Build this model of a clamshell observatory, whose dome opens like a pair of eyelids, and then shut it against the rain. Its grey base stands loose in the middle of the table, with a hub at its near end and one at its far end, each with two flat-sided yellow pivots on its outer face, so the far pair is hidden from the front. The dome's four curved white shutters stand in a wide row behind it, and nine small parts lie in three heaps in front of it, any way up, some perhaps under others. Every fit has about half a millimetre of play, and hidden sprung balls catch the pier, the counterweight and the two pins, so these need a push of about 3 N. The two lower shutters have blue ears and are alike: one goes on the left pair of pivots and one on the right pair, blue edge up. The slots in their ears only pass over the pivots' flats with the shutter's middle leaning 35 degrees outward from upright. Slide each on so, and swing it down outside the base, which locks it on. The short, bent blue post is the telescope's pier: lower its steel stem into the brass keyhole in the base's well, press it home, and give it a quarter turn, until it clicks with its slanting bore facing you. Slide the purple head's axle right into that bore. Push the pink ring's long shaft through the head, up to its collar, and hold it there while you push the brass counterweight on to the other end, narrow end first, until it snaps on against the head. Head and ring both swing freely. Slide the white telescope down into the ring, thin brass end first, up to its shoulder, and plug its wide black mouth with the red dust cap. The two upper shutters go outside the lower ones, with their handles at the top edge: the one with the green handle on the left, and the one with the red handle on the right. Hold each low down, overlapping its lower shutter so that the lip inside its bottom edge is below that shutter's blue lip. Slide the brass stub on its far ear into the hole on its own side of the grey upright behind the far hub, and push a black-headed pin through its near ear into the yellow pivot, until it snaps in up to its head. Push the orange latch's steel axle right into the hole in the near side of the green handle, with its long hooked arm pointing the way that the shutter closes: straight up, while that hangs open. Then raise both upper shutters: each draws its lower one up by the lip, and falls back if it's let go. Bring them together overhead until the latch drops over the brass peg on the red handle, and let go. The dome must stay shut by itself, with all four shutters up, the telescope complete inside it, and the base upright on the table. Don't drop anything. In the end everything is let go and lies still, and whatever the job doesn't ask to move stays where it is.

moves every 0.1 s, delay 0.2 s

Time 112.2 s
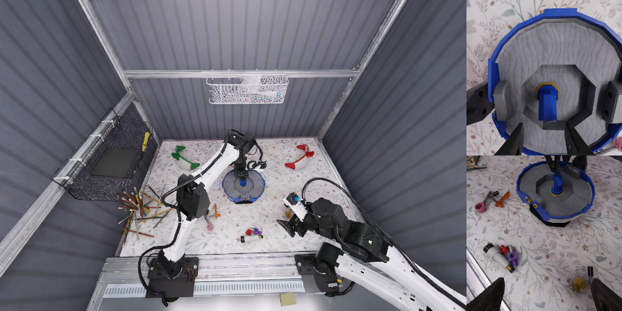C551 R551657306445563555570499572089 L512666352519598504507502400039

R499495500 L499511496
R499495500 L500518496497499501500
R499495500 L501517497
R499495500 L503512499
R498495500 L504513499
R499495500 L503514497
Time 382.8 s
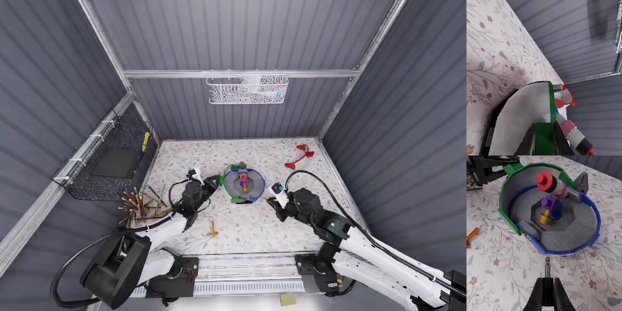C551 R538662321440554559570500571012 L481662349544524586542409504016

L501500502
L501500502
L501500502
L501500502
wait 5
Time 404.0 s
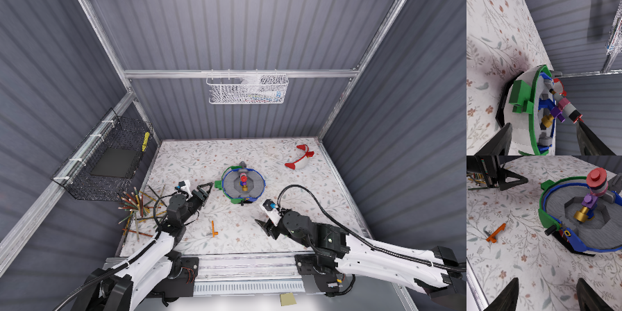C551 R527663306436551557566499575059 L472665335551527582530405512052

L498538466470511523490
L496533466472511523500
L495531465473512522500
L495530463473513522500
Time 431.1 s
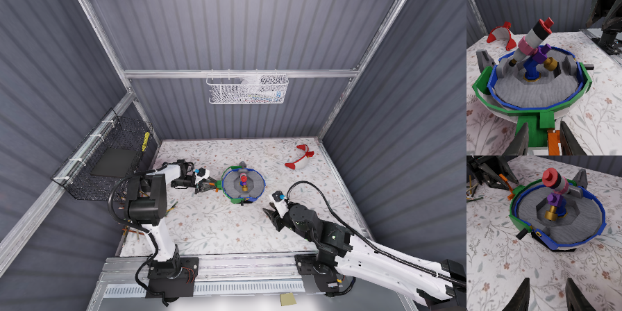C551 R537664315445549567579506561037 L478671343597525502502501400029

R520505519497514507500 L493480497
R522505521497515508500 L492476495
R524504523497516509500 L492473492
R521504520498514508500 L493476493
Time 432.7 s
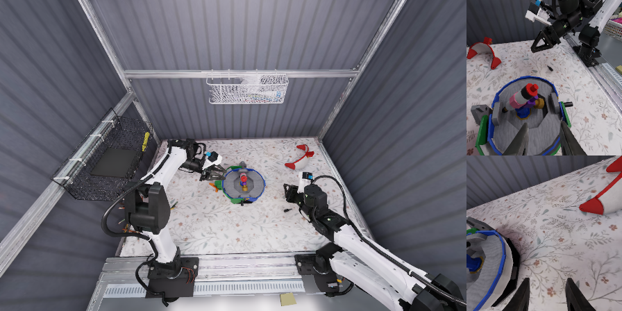C551 R567668343484546587594534500037 L492642338591538485485499401029

R526500527504514511500 L529493480496503523500
R527497529505514511500 L529499482497500523500
R528494531506514511500 L530505485497499524500
R529492533507513511500 L531511489499496523500
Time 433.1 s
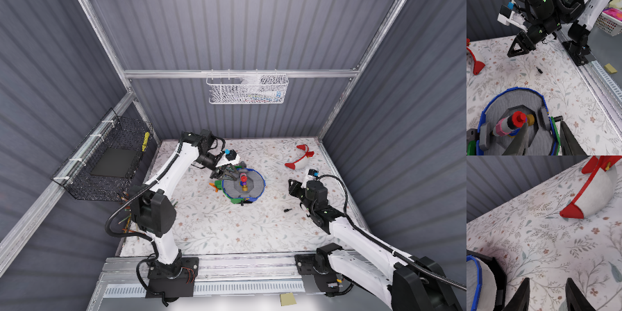C551 R576672350494546589590541485037 L505635332583550477476495403029

R529487537509513512500 L533514493501494521500
R530484539511513512500 L532519495502492521500
R530483540511512512500 L534522500504489518500
R531484539511512511500 L535524505507487515500
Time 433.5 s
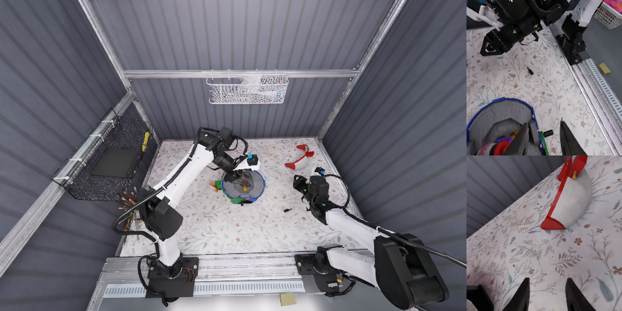C551 R586675358505546589583548471037 L518634324573562473474490404029

R532485539511512511500 L535526506508485513500
R532487539511511511500 L535532509508483511500
R533488539511511511500 L534534511509482508500
R534488538510510510500 L534535513510481506500
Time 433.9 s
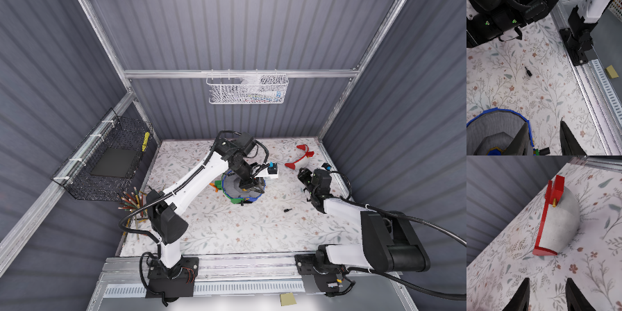C551 R596676369513542590573558462037 L531638319567571478479490403029

R533488538511510510500 L533533515511480502500
R534489538510509510500 L534530517512479499500
R534492537510509510500 L534529518512479496500
R524492526508506507500 L525513520512482495500
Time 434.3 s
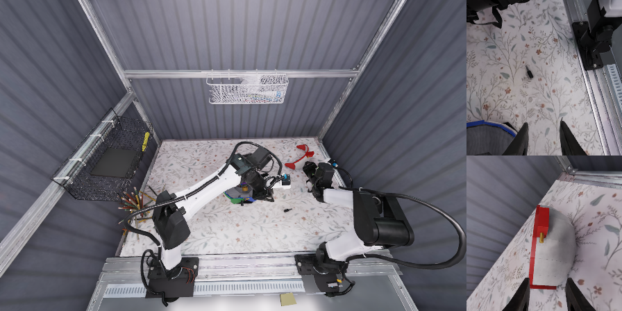C551 R606676379520538590562566458037 L541651316563576486491490401029

R513491515506503504500 L525511521512483493500
R504491507505500502500 L525515521511482492500
R503491506504500501500 L527525518510481492500
R502492506504500501500 L521517516509484493500
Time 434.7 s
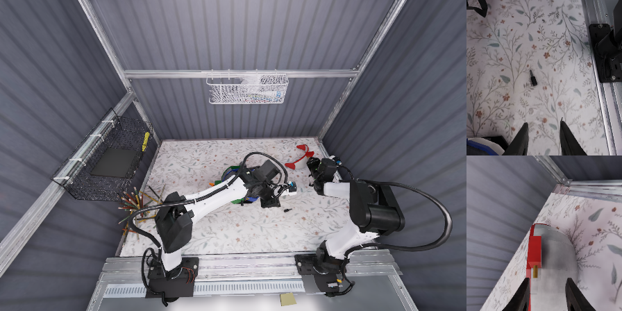C551 R613676386524536590555572457037 L549661316565576497502494400029

R502493505503500501500 L524518518509484492500
R503493505503500500500 L525524521509483491500
R503493505 L524533520508482492500
R503493505 L519529518507485494500
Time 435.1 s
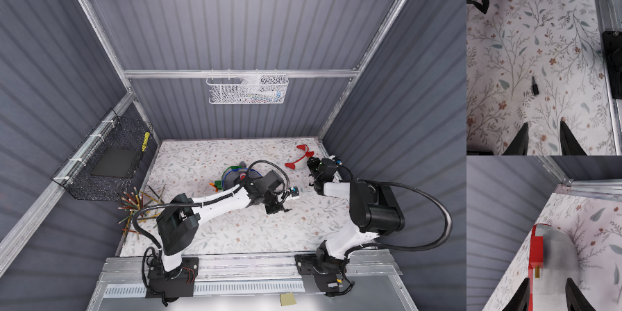C551 R613676386524535590554573457037 L554667315568573504510496401029

R502493505 L517520518507486493500
R502493505 L515511520508487491500
R503493505 L513511519507487492500
R503493505 L511514516506488493500
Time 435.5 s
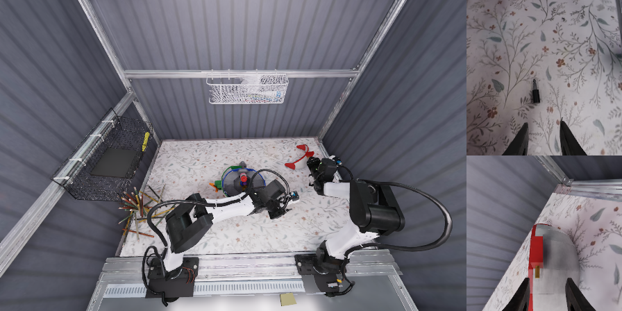C551 R613676386524535590554573457037 L559679316570570512520496402029

R503493505 L510512515506489495500
R503493505 L508509514506490495500
R503493505 L507506515506491495500
R503493505 L506507514506491496500
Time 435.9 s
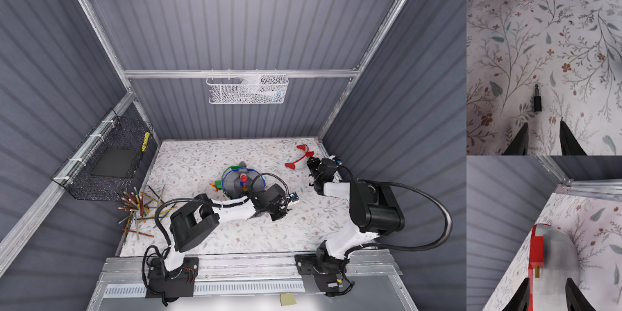C551 R613676386524535590554573457037 L562683317572568516525495403029

R502493505 L505509514506491496500
R503493505 L504509513506491497500
R503493505 L502507512506492497500
R503493505 L502503512506492498500
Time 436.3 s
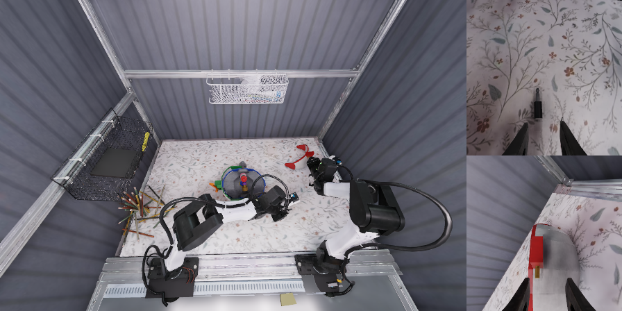C551 R613676386524535590554573457037 L563685318573566518527495404029

R503493505 L501500513506493498500
R503493505 L501500513506493498500
R503493505 L501500513505494498500
R503493505 L501500512505494498500
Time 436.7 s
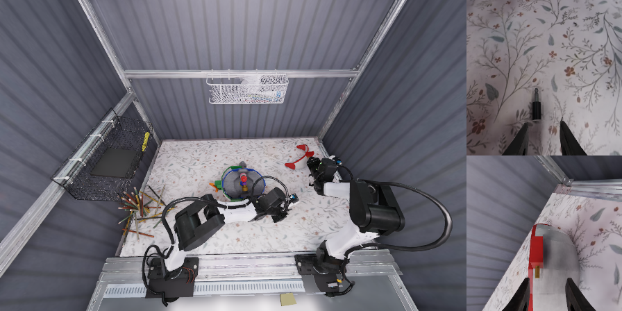C551 R613676386524535590554573457037 L564687317574565518528495404029

R503493505 L500501512505494498500
R502494505 L500501513506493499500
R502496503 L500501513506493499500
R502500501 L500501513505493499500
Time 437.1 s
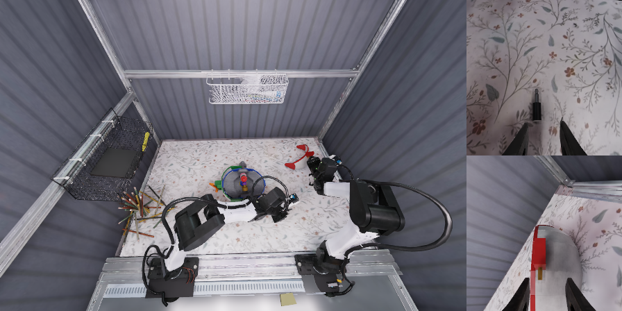C551 R613675387524534591554573459037 L564686317574565519529495404029

R502502500 L500501512505494499500
R502502500 L500501512505494499500
R502502500 L500501512505494499500
R502502500 L500501512505493499500
R502502500 L500501513506493499500
R502502500 L500501513506493499500
R502502500 L500501512505494499500
R502502500 L500501512505494499500
L500501512505494499500
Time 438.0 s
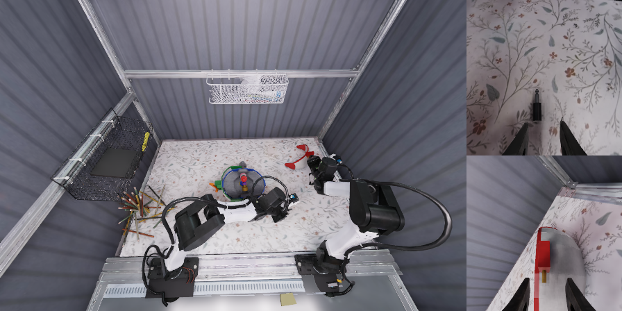C551 R613674388524533591554574460037 L564686318574565519529495404029

L500501512506494499500
L500501512506494499500
L500501512506494499500
L500501512505494499500
L500501512505494499500
L500502510505494499500
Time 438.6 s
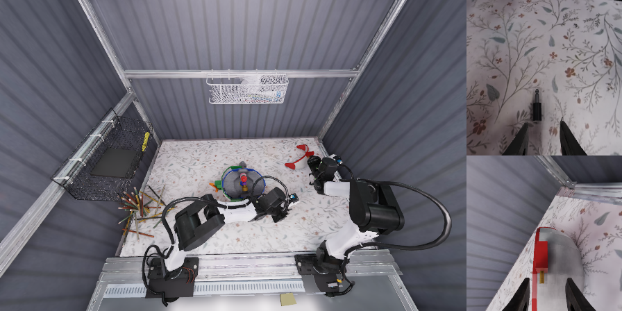C551 R613674388524533591554574459037 L564686318574565519529495404029

L500502510504495499500
L499501509504495499500
L499502508504495499500
L499502509504495499500
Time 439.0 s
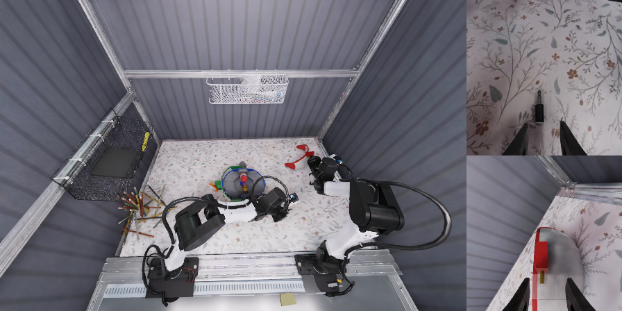C551 R613674388524533591554574459037 L564686318574564520530496405029

L499501509504495499500
L500500508504495499500
L499501508504495499500
R501501506 L499502511505494499500
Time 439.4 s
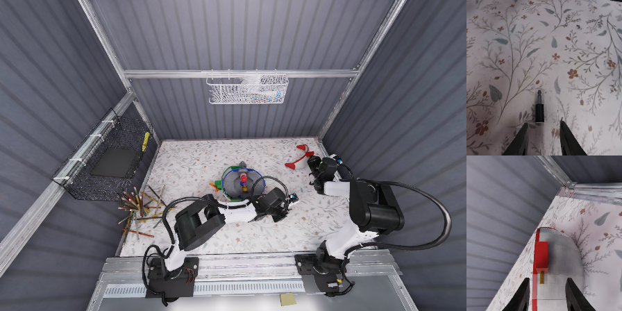C551 R613674388524533591554574459037 L564686318574564521530496405029

R502502513 L499502514506492499500
R503503518500500499500 L499501514506493499500
R503505519 L499502512505493499500
R503505516 L499501509504495500500
R502504515499501498500 L499501508503496500500
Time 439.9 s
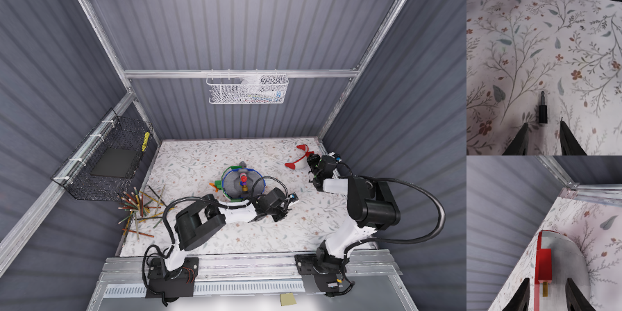C551 R614675392524532592554574460037 L564687319574563523532498405029

R502503512 L499501506503496500500
R502504509 L499501505502497500500
R502506507 L501509504502497499500
R502507505 L502516503502497499500
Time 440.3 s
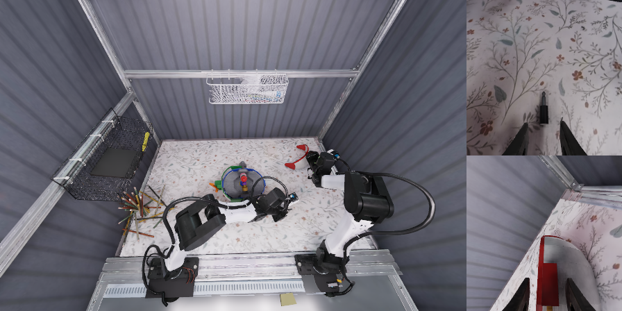C551 R615675398524531592555574461037 L564687320574563524532498405029

R501506504 L502517504502497499500
R501505503 L503517504502497499500
R501505504 L504512506503497497500
R501506504 L506508506504497497500
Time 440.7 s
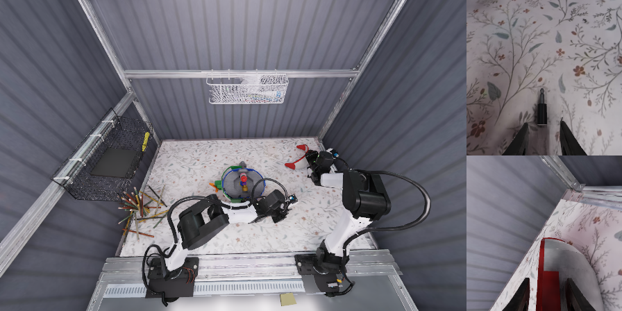C551 R615676400524531592555574461037 L564691319573564523532497405029

R501506502 L506507506503497497500
R500506499 L506506507503497497500
R500504498 L506504508503496497500
R500504498 L507502508503496497500
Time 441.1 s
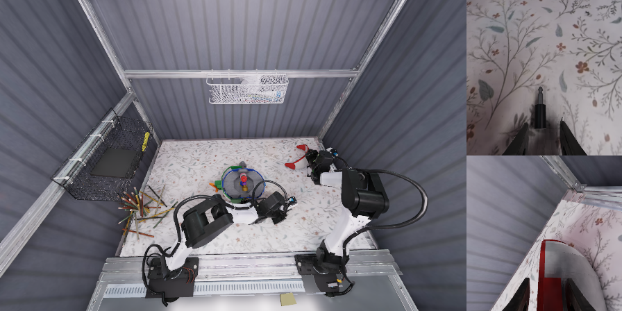C551 R615677401524531592555574461037 L565695319573564523532497405029

R500504498 L507502509503496497500
R500504498 L507503508503496498500
R500504498 L505503508503496499500
R500504498 L503503507503497500500
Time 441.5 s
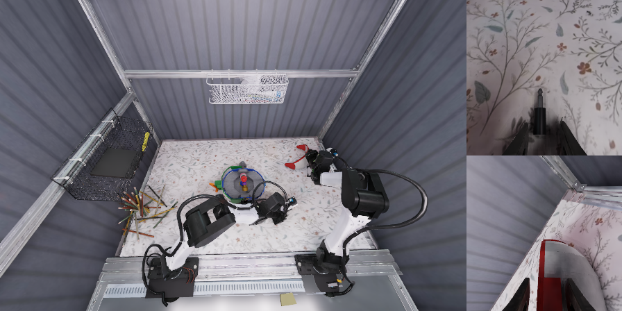C551 R615677401524531592555574461037 L566696319574563523532497405029

R500504498 L501503506502496500500
R500504498 L501503507502496500500
R500504498 L501503507502496500500
R501504498 L501503507502496500500
R500503498 L501503506502496500500
